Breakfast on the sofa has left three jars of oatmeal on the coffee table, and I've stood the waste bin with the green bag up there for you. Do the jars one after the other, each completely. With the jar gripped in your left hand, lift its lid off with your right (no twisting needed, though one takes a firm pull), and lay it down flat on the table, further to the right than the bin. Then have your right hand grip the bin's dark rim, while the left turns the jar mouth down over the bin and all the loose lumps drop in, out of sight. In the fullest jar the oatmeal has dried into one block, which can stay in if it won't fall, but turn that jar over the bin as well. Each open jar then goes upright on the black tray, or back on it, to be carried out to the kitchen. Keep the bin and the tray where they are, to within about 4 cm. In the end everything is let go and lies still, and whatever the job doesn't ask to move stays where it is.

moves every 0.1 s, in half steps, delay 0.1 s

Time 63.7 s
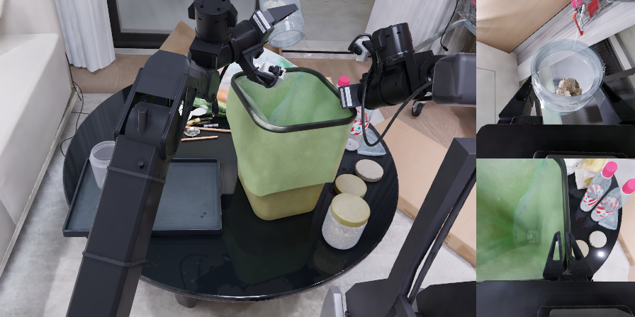C543 R564611417476568570595500533007 L530575430577487563462569561075

L502502499567488556490
L502502499561490550490
L502502499532494528490
L502502501507500506490
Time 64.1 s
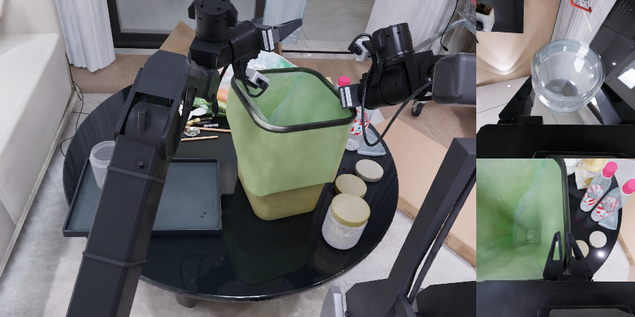C543 R564611417476568570595500533007 L530574430577487563441523577075

hold
L502504499
L502506501
L502508501
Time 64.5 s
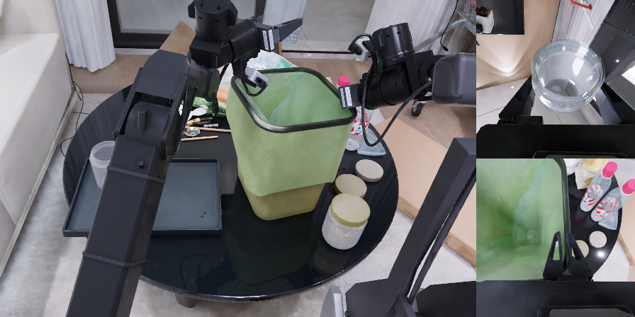C543 R564611417476568570595500533007 L530574430577486563441522577075

L502506501
L500506500
hold
hold
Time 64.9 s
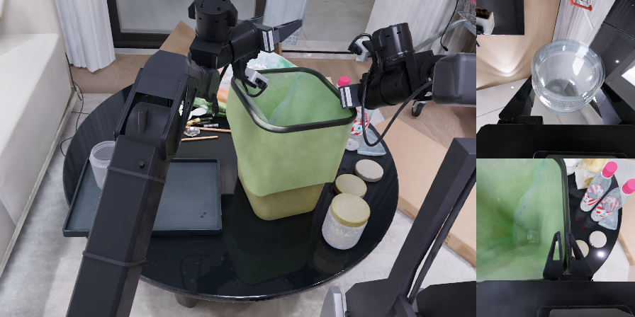C543 R564611417476568570595500533007 L530574430577487562441523578075

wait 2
L500500500478504481490
L500500500456508465490
L500500500444510453490
L500500500436510447490
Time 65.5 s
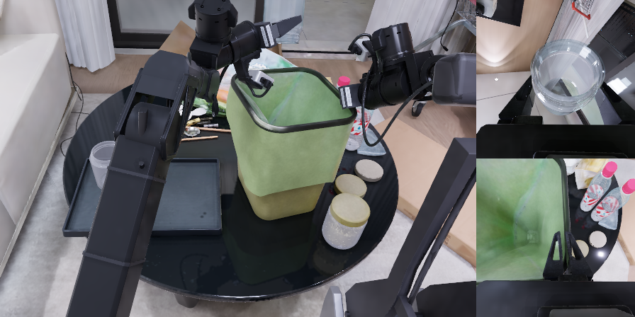C543 R564611417476568570595500533007 L530574430577487562454556569075

L500498500436510447490
L500498500436512447490
L500496500434512446490
L500496500436512447490
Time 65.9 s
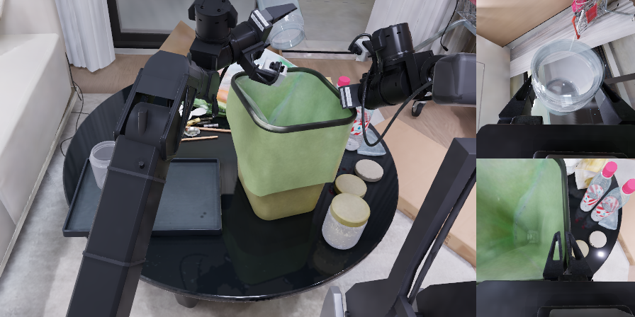C543 R564611417476568570595500533007 L530575430577487562490594532075

L500496500443510453490
L500496500450508457490
L492496498471504477490
L485498496493500496490
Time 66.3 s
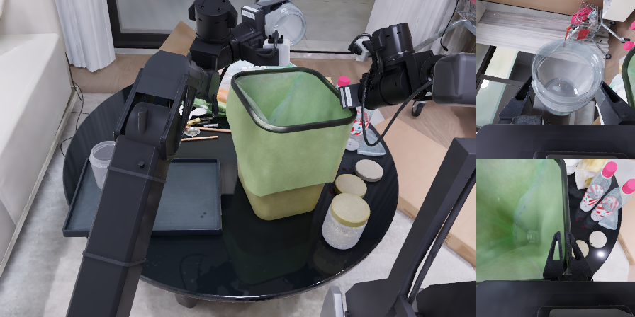C543 R564611417476568570595500533007 L530575430577488563519598496075

R500500500500500500540 L475498493498500501490
R498500499500500500540 L467498493495500503490
R500496500502500501540 L447500489493498504490
R500486500504500501522 L433506486487498503490
